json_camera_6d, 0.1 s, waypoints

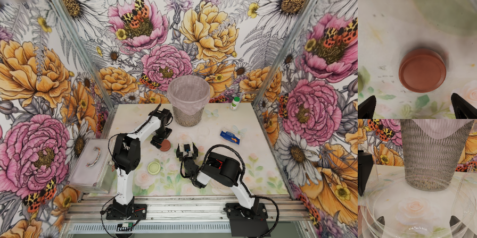R 43 160 924, -10 -76 64, 99 -11 2, 84. L -102 144 950, 1 62 78, 50 -68 54, 95. Camera 909, -1 -62 -78
{"right": {"position": [0.043, 0.160, 0.924], "rotation": [-0.055, -0.637, -0.769, 0.994, -0.108, 0.019], "gripper": 0.084}, "left": {"position": [-0.102, 0.144, 0.950], "rotation": [-0.865, -0.385, 0.323, 0.502, -0.679, 0.535], "gripper": 0.095}}

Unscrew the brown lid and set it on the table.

{"right": {"position": [0.038, 0.181, 0.943], "rotation": [-0.039, -0.642, -0.766, 0.991, -0.125, 0.055], "gripper": 0.068}, "left": {"position": [-0.102, 0.144, 0.950], "rotation": [-0.866, -0.383, 0.320, 0.499, -0.675, 0.543], "gripper": 0.095}}
